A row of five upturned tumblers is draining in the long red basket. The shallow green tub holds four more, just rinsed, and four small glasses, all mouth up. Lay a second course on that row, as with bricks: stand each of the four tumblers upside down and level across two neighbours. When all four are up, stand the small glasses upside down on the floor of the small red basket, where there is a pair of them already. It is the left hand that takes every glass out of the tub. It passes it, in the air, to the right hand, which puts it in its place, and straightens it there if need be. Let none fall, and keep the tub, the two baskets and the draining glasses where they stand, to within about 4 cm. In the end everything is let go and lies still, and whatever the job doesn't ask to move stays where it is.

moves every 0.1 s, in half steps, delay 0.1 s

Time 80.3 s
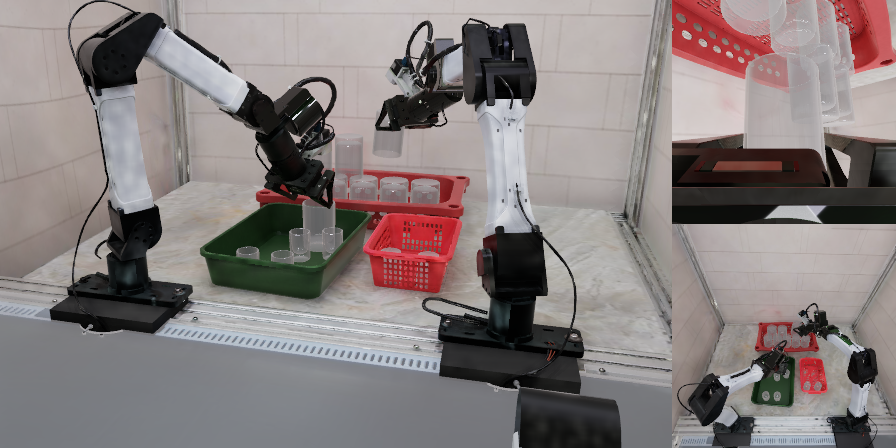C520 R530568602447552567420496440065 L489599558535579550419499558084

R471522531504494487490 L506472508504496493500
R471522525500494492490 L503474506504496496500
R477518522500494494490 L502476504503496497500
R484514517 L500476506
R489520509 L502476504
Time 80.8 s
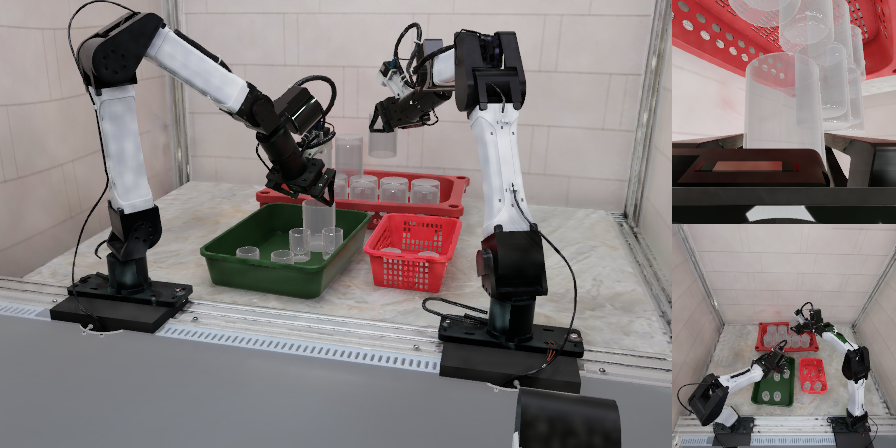C520 R527570608450555567421502439065 L489599558536578551419499558084

R492524503497498500490 L502478504
R492530503 L499480504
R493534502494498500490 L499480504
R493534502 L499480504
R493534502 L499480504
R493534502 L499480504
R493532502 L499480504
R493534502 L499482501
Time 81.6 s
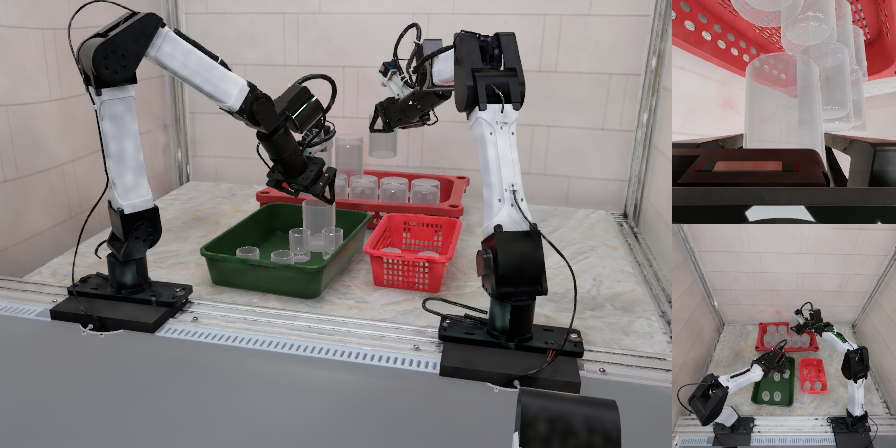C520 R527570608450555567421503439065 L490598559536578551419500558084

R493530502 L496488499
R494522500 L494494497
R493520499 L496496496
R493520499 L496496496
R493520499 L496496496
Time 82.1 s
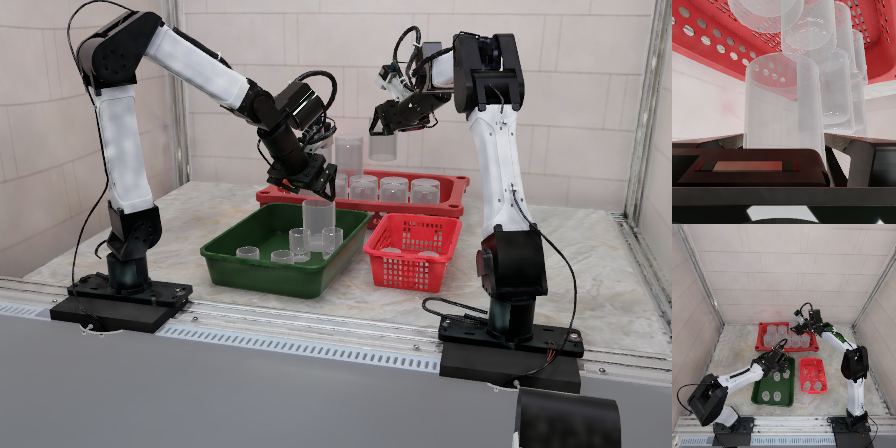C520 R527572609450556566421502439065 L490596559536577552418499557084

R493520499 L497496497
R493520499 L497496497
R494516500 L497496497
R493510502 L497496497
R493506502 L497496497
R493504502 L497496497
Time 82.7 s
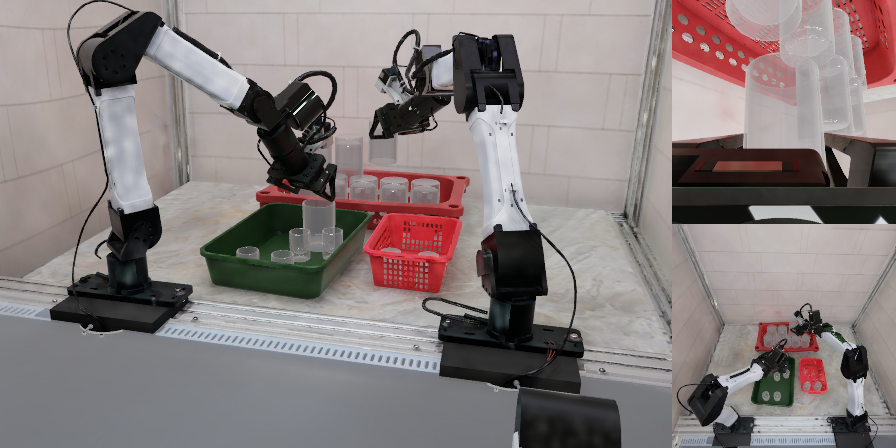C520 R527574608450557566421501439065 L490596559536578552418499557084

R493504502 L497496497
R493504502
R493504502
R493504502
R493504502
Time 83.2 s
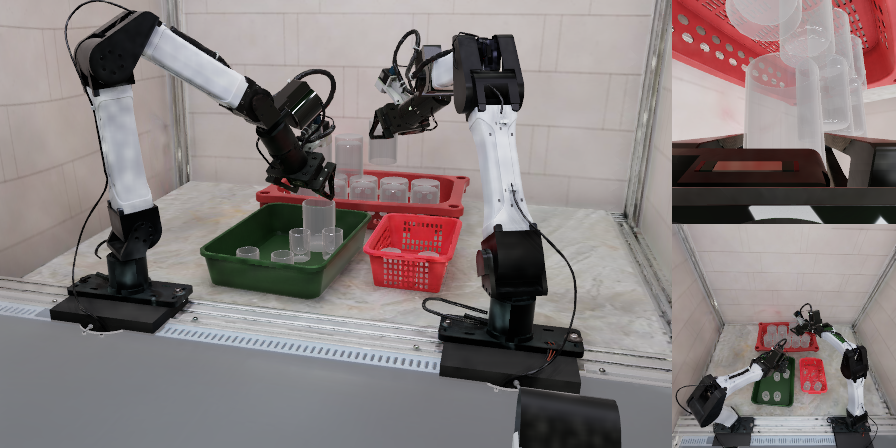C520 R527574608450557566421501439065 L490596559536577552418500557084

R494502500
R496500502
R497498500
R499496501
hold
R499496501
R499496501
R499496501
R499496501
R499496501
hold
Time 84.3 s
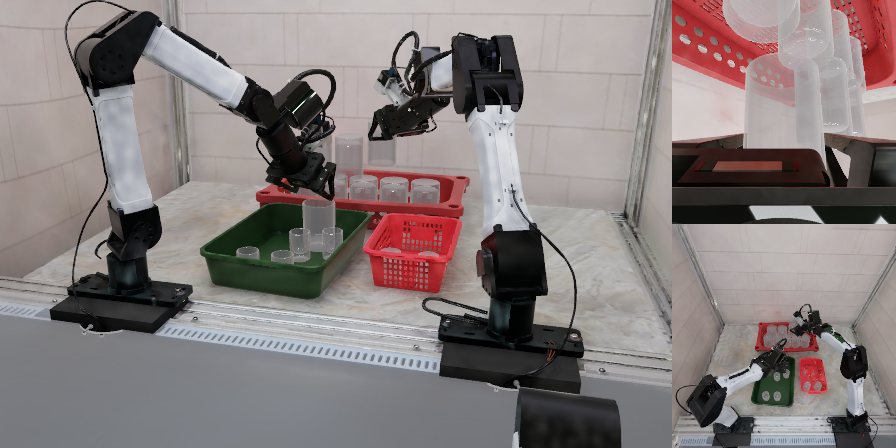C520 R527575608450557565421501439065 L490596559536577552418500557084

R499496499 L499508501
R499496499503502500490 L499516501
R496508499 L500532508499502501500
R494522497500502497490 L502548513
R496538499 L506566517
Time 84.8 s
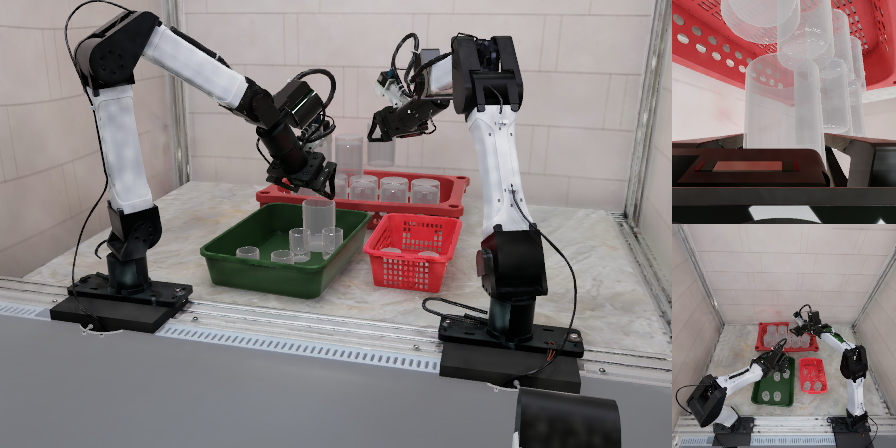C520 R526576608449556565421501438065 L490596559536577553418500557084

R499550501500504497490 L509580520496502504500
R504556504 L510580521
R506556505 L513572521
R504538507 L510556515
R506532505 L507542513
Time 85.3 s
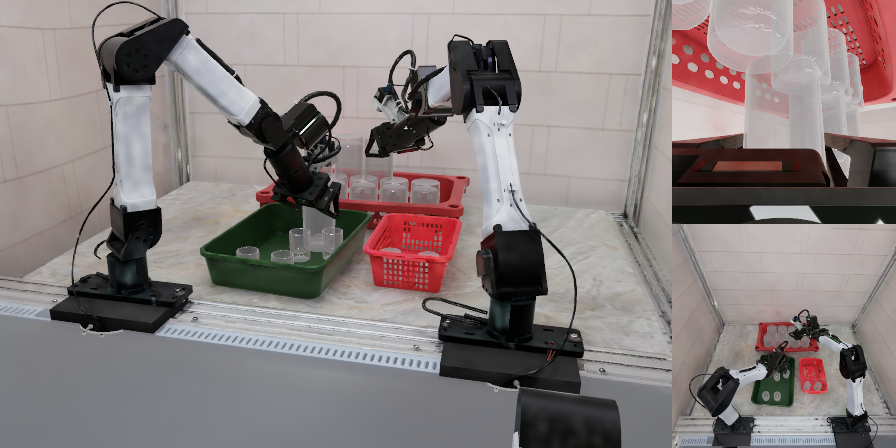C520 R525583608449556565422501438065 L492607563534578552417499556084

R506532500496504496490 L504530507
R507532498493504496490 L500526503
R508522494491504497490 L499520501497502500500
R508510494491504497490 L499514501497502500500
R508510494491504497518 L499516501497502500473
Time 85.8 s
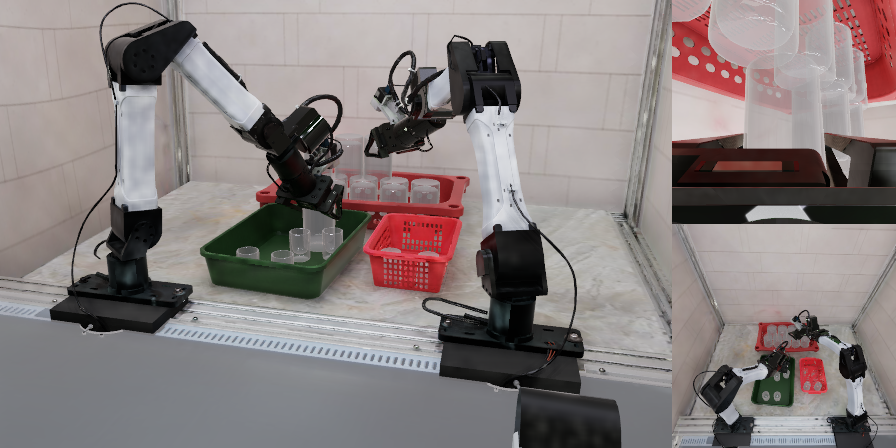C520 R525583609449554567422503438065 L493608564536577553417500556084

R508512494491502497518 L499516501497502500473
R508512494491502497513 L499516501497502500486
R508510494491504497500 L499516501497502500492
R508512494491504497500 L499516501497502500492
R510512493491504497500 L497516500499502501492
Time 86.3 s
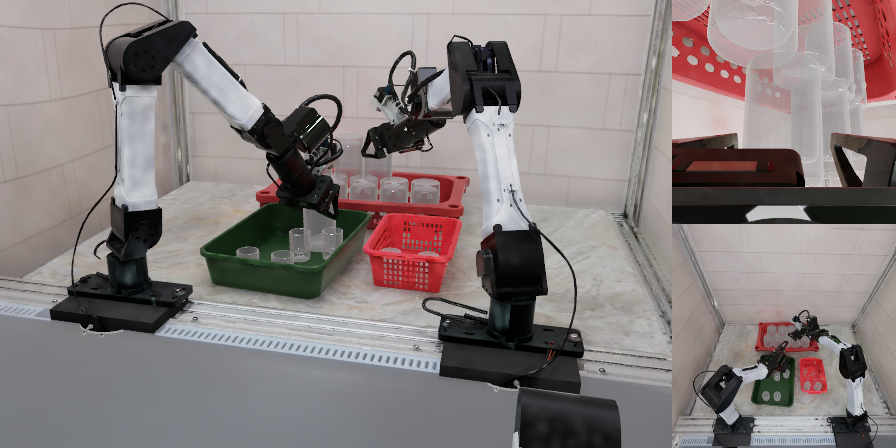C520 R525583609448554567422503437082 L493608564536577553417500556066

R511516491491504497500 L509492508504500496490
R511522488490504496500 L519468518511500488490
R523504472489502497500 L519444518511500488490
R535488454487502496500 L519418518512500487490
R544444442490502496500 L516384515511500488490
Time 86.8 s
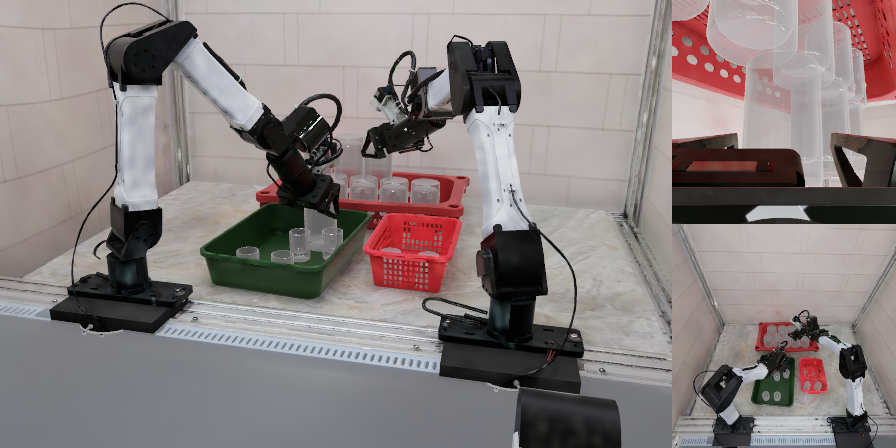C520 R524584608448554566422502437082 L494608565537576553418501557066

R551394438496502496500 L513352515512500487490
R544362442497504500500 L512332511509498481490
R531358441494504503500 L506334505505498480490
R509402426485506510500 L503374500499498475490
R497448407478508518500 L503410497495498468490
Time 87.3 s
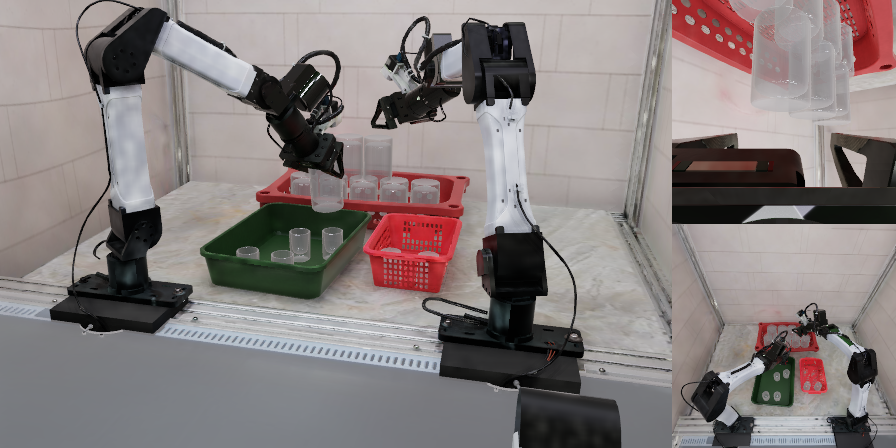C520 R529566602447552568422503437082 L497588567542572556418504557066

R498490412472508518500 L503444494495498470490
R499512408470512523500 L510448495495498462490
R493514408471514531500 L515442495496500455490
R492512415474514530500 L518438498499500455490
R497492434480516536511 L527420503501498443490
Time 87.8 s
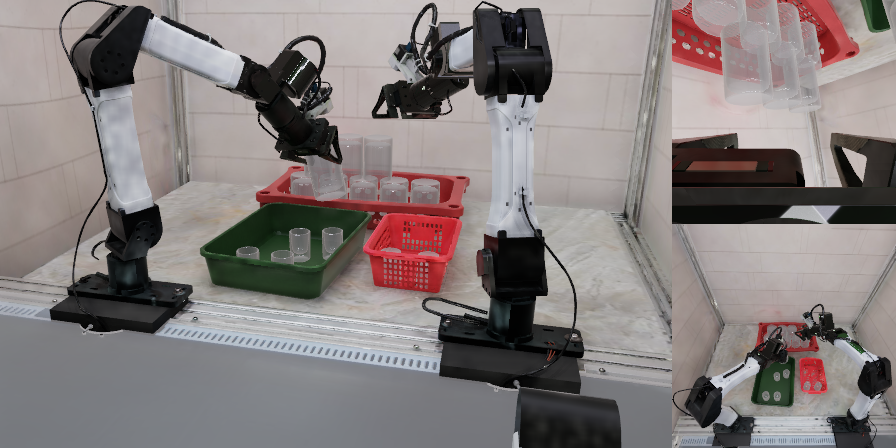C520 R529560586443551565420487441082 L496581565551569551419520555066

R503480450484518543511 L531408505502498436490
R509486459482520549506 L533404503501498429490
R515490467479522552500 L533396503502500425490
R513486474477522553500 L534392502502500422490
R518486475477524553500 L533388500502500422490
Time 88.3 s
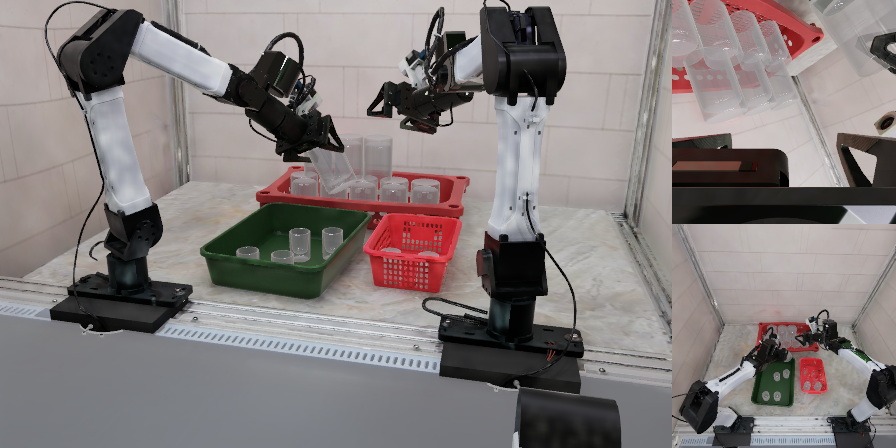C520 R527560577436541565423461450092 L498577565567556549426545549066

R519484477479524554500 L531384499503500421490
R518482475479524554500 L528380499503500421490
R521482478479526554500 L527386501501500421490
R524480481480526553500 L526392502501500421490
R525482482482528554500 L524390501501500421490
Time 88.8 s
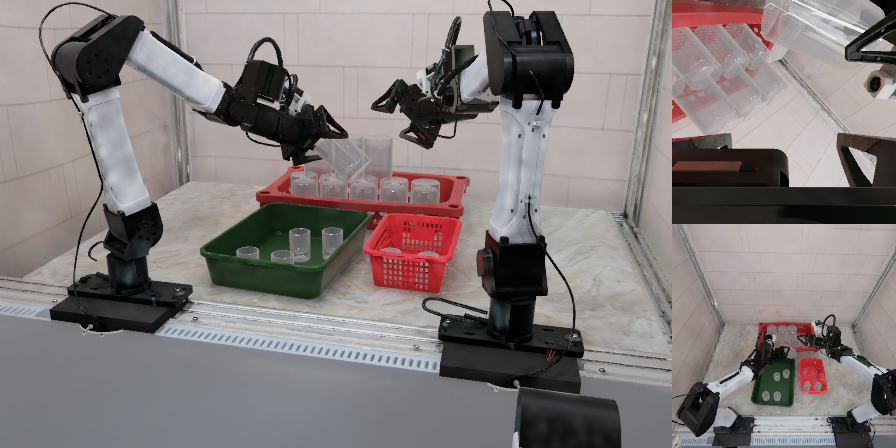C520 R528560573433529568435432465092 L502572565580535549444571542066

R525484485482530554500 L523390499502498422490
R525488485479530554500 L520392499502496422490
R522490485479530554500 L517392497503496421490
R522490485479530554500 L513390495502496419490
R524494484477530553500 L508388494502496419490
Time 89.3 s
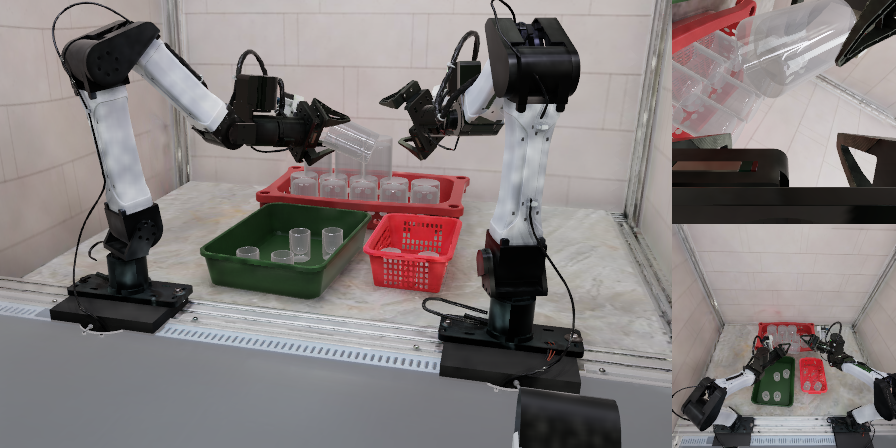C520 R529560569434516574457412481092 L506566566585510551470589533066

R521496484476528554500 L504386493502496419490
R521496484476530554500 L500388492502496422490
R522498485477530553500 L494398489505496436490
R524498487480530550500 L490408490508498447490
R524496492485524536500 L490436493506498467490
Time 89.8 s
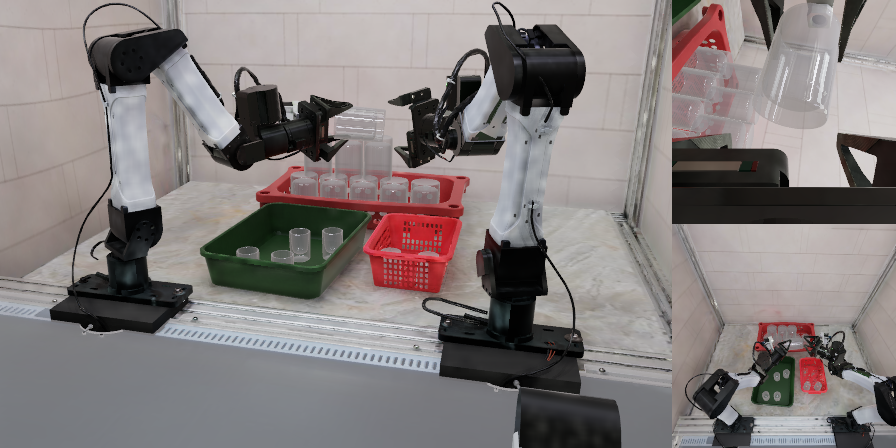C520 R530562565440507580485401497092 L509559566583487554498596527066

R523494497489520526500 L493462496504498482490
R520494499493516516500 L498482496501500490490
R517500500493514510500 L501490496500500494490
R516506498495512506500 L501490496
R516506498494510503500 L501490496501502496490
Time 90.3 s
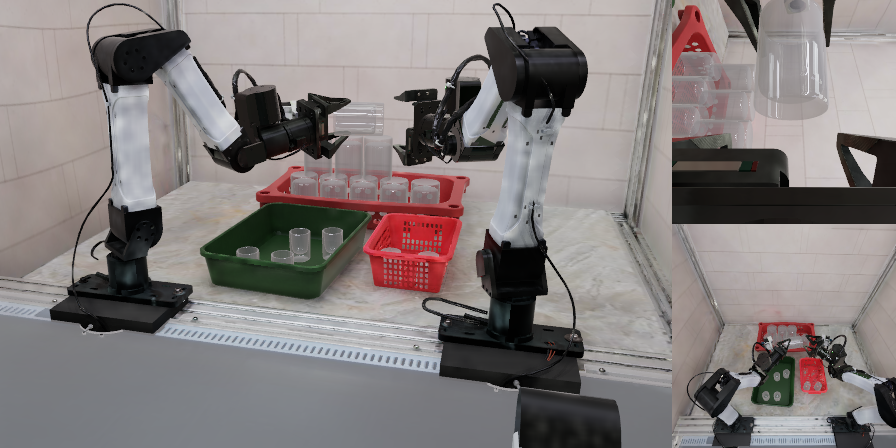C520 R531560565444502583498400501092 L509558566582484555501597526066

R514504497494510503500 L501490496501502496490
R513498498497508503500 L501484496
R513492498499508501500 L501480493503502494490
R511488500503508500500 L501476493504502493490
R511486500503506500500 L501472493505502491490
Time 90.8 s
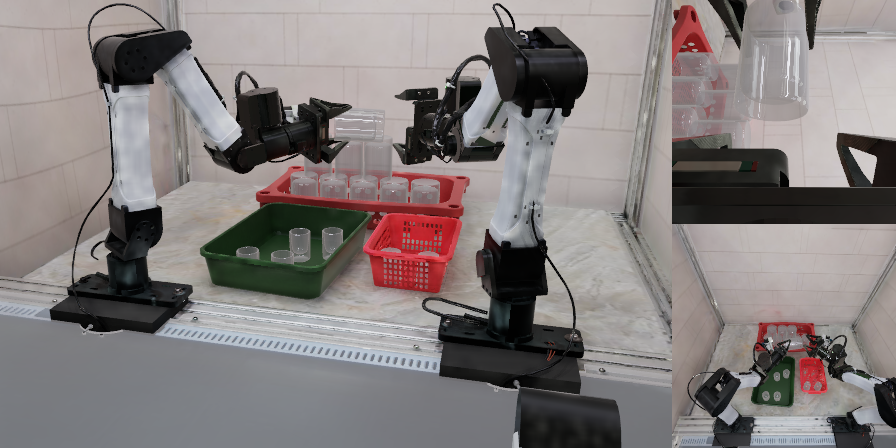C520 R531559565444501583500400501092 L509561566582488556499597523066

R511488500503506500500 L498468493505500489490
R511492500500508500500 L500466492505500489490
R513494501499508499500 L498466493507500487490
R513496501497508500500 L498466493508502488490
R511496500497506500500 L498466493508502488490
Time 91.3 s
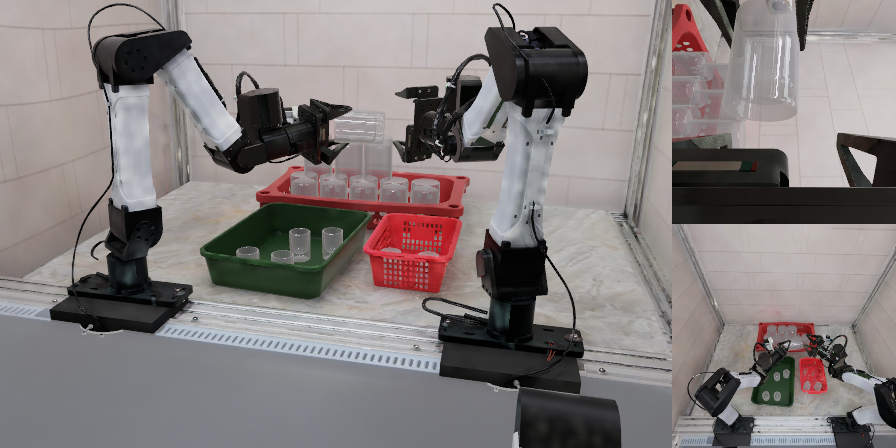C520 R531558565444499583500400499092 L509562567582489556498597523066

R511496500497508500500 L498466493507502487490
R511496500497508500500 L500466492507502487490
R511496500497508500500 L500466492507500487490
R511498500497508500500 L498466493507500487490
R511498500497506500500 L498466493507500487490
R510500501497506500500 L498466493508502488490
R510504501496506499500 L498464493508502488490
R510506501496506499500 L498464493507502487490
R509516503493506502500 L500466492507502487490
R506528503490506505500 L500466492507502487490
R506544505487510507500 L498466493507500487490
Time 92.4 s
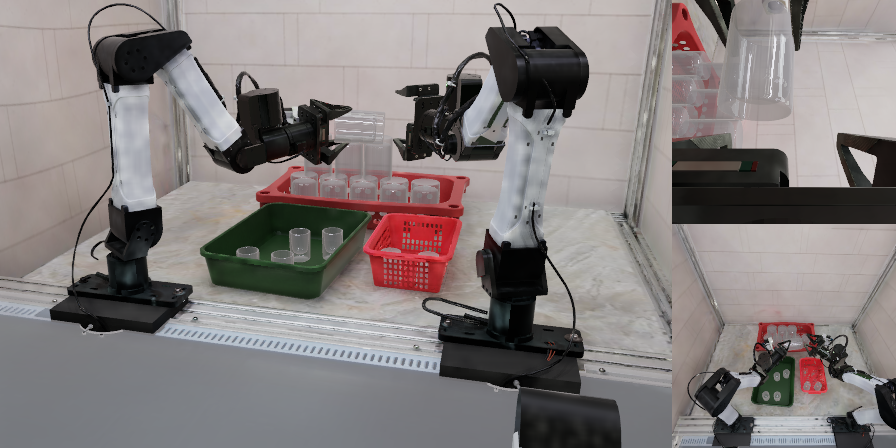C520 R531557564445498583500400498092 L509562567582489556498597523066

R504562507483512509500 L498464493507500487490
R505564510482512508500 L498464493508500488490
R507552510483510506500 L498466493508502488490
R495522511492510506500 L498466493508502488490
R481504512497508503500 L498464493508502488490
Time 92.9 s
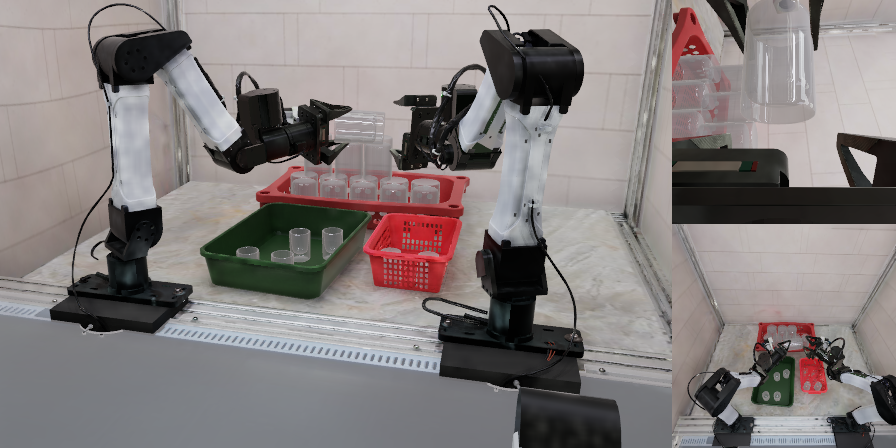C520 R530562565446500584504400502092 L509562567582489556498597523066

R465506514496508502500 L500464492507502487490
R465506517496508502500 L500464492507502487490
R471506519494510500500 L500464492507500487490
R489510517494510500500 L498464493507500487490
R492512517494512500500 L498464493508500488490
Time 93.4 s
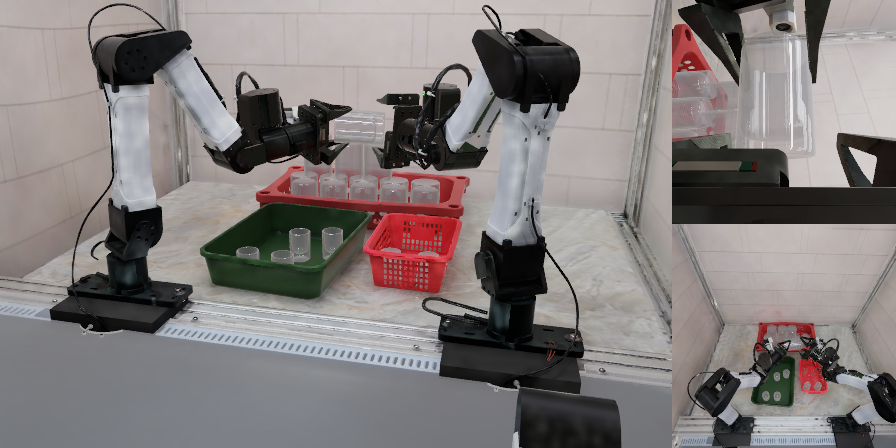C520 R521561565445498584506400501092 L509562567582489556498597523066

R493516516493512499500 L498464493508502488490
R488514516493510499500 L498464493508502488490
R491512516493508499500 L498464493508502488490
R496514516493508499500 L500464492507502487490
R498518514493508499500 L500464492507502487490
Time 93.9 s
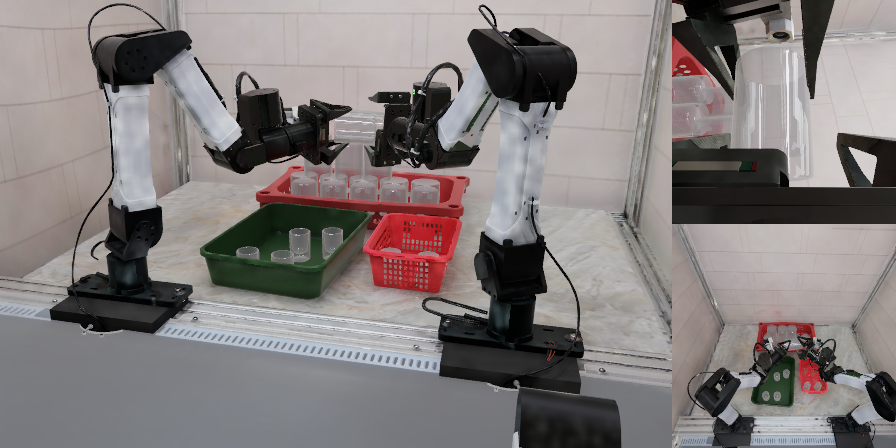C520 R518560566446497584506400501092 L509562567582489556498597523066

R499520513490508499500 L498466493507500487490
R497518509493506499500 L498466493508500488490
R500512506497502497500 L498466493508500488490
R503514506 L498466493508502488490
R504516507 L498466493508502488490
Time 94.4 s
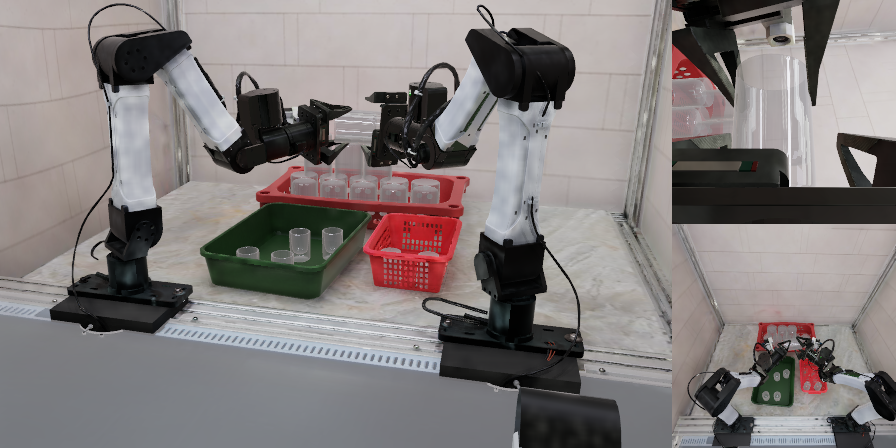C520 R516561566446497584506400501092 L509562567582489556498597522066

R504516507494504497500 L498466493508502488490
R504518507494504497500 L498464493508500488490
R504518507494504497500 L498464493508500488490
R504518507494504497500 L498468496507500490490
R504518507494504497500 L500470494507502490490
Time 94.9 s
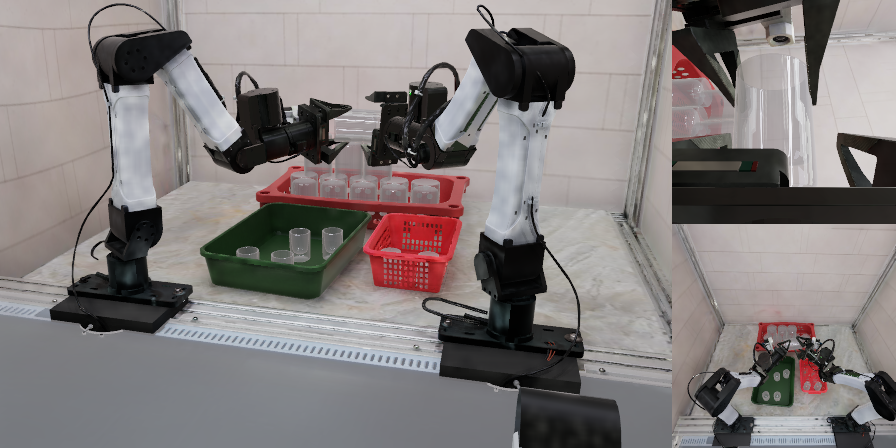C520 R516560566446497584506400500092 L509561566582488556498597523066

R504518507494504497500 L500470494505502491490
R503518506494504497500 L500470494505500491490
R503514506494504497500 L498472496505500491490
R504510504 L498472496505500491490
R503508503 L500472494505502491490
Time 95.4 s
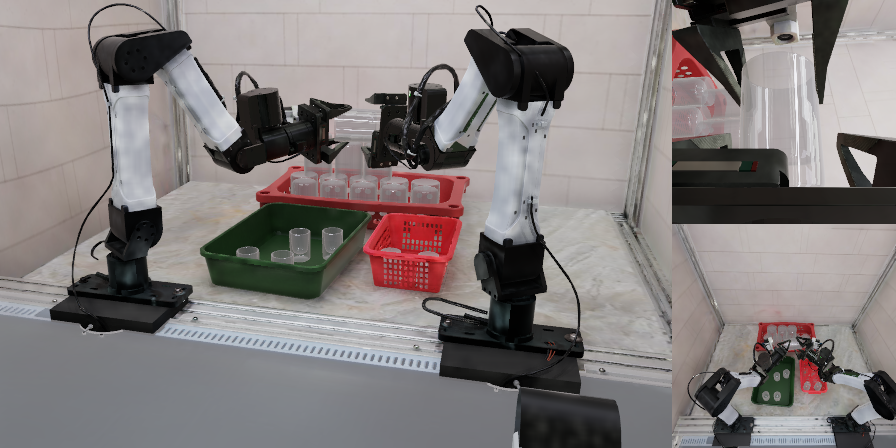C520 R516561566447498585506400501092 L509561566582488556499597523066

R503508503 L500472494505502491490
R503506503 L500472494505500491490
R503506503 L498472496505500491490
R503506503 L498472496505500491490
R503506503 L500472494505502491490
R503506503 L500472494505502491490
R503506503 L498472496505500491490
R503504503 L498472496505500491490
L498472496505500491490
L500472494505500491490
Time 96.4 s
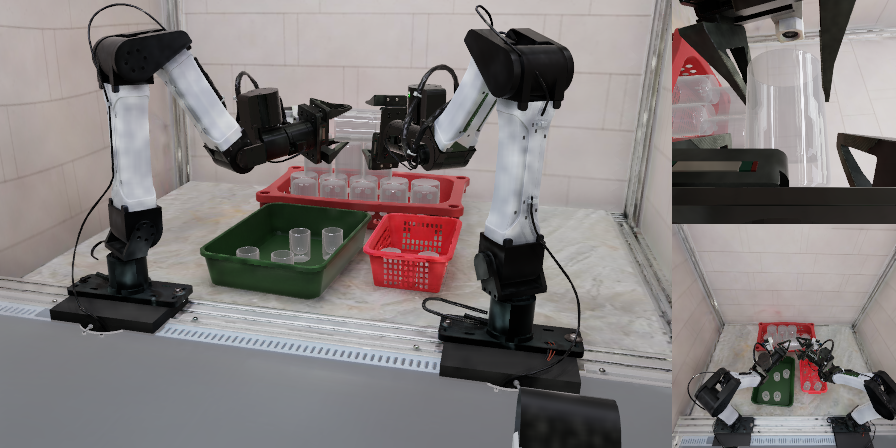C520 R517563566447500585505400503092 L509561566582488556499597523066

L498472496505500491490
L500472494505502491490
L500472494505502491490
L500472494505500491490
L498472496505500491490
R500498500503500500465 L498472496505500491490
